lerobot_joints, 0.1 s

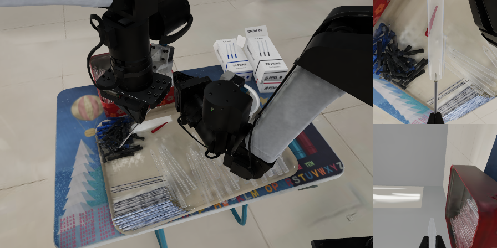R joints 52 122 42 78 31 89, 361 17 114, 93 36 -4, -2 -4 -100, 9. L joints -42 102 84 -72 0 -14, 242 92 126, -1 1 -100, -48 -88 -1, 2. Camera -72 42 491, 63 -7 -78, -7 -100 4
{"right_j1.pos": 52.5, "right_j2.pos": 122.3, "right_j3.pos": 41.9, "right_j4.pos": 77.9, "right_j5.pos": 31.1, "right_j6.pos": 89.0, "right_grip.pos": 9, "left_j1.pos": -41.7, "left_j2.pos": 102.2, "left_j3.pos": 84.0, "left_j4.pos": -72.4, "left_j5.pos": 0.2, "left_j6.pos": -13.6, "left_grip.pos": 2}

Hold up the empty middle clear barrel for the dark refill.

{"right_j1.pos": 52.5, "right_j2.pos": 122.3, "right_j3.pos": 41.9, "right_j4.pos": 77.9, "right_j5.pos": 31.1, "right_j6.pos": 89.0, "right_grip.pos": 0, "left_j1.pos": -41.5, "left_j2.pos": 103.2, "left_j3.pos": 85.2, "left_j4.pos": -72.8, "left_j5.pos": 0.2, "left_j6.pos": -13.5, "left_grip.pos": 0}
